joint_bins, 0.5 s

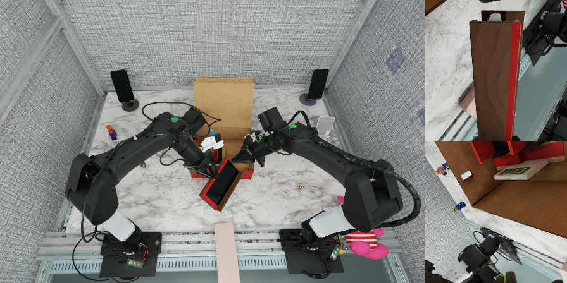R joints 26 84 59 -39 -46 60, 239 -55 154, -4 77 -64, -40 -59 -70, 0. L joints -38 93 77 -67 45 -6, 169 21 177, -37 -61 -70, -41 -57 71, 18. Camera -144 30 856, 55 -1 -84, -2 -100 0

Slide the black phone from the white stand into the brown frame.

128 128 128 128 128 127 0 128 127 127 129 127 128 0
